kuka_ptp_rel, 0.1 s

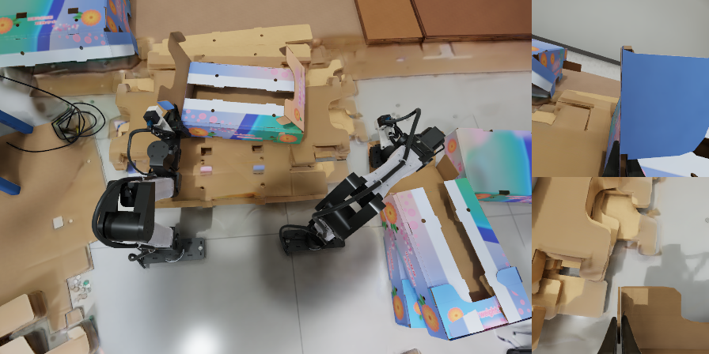R joints -56 82 66 -58 -31 -60, 237 -428 172, 57 9 -82, 14 -99 -2, 3. L joints -7 86 21 72 -1 -17, 399 185 225, 99 -10 13, -14 -94 30, 3. Camera -151 -29 1017, 36 -6 -93, -8 -100 3

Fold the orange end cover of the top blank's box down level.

R: PTP_REL {A1 0.81, A2 -1.86, A3 -1.73, A4 2.12, A5 1.44, A6 1.76}
R: GRIP(0.0)
L: GRIP(0.0)
